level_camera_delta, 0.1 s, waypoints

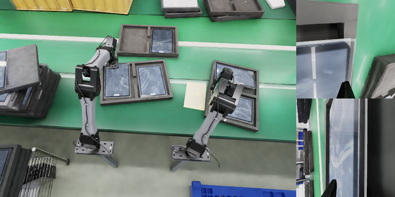R 525 916 638, 63 50 60, -14 83 -54, 33. L -210 906 746, 0 91 42, -11 -42 90, 0. Camera 963, 1 88 47, 100 -1 0

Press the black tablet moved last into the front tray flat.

R496509461476503507501 L494501524512498499500
